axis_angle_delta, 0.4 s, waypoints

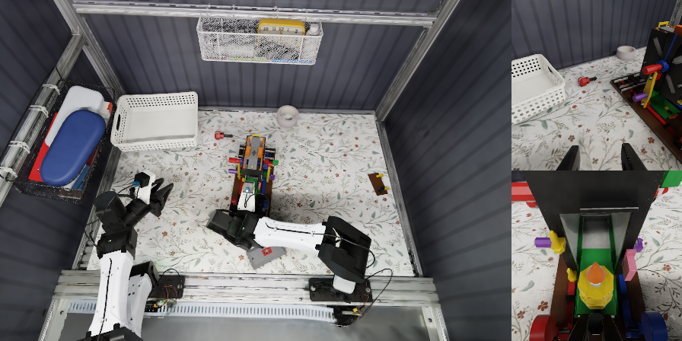R 263 -1 124, 85 -10 -51, -12 -99 -1, 13. L 274 261 202, 84 -49 -24, -51 -86 -1, 34. Camera -100 -15 981, 48 -1 -88, 2 -100 2

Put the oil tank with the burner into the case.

right position: 1.3 -0.2 0.0; rotation: -0.82 -0.49 -0.28 0.4; gripper: 0.0
left position: 0.0 0.0 0.0; rotation: -0.03 -0.78 -0.63 0.1; gripper: 3.3
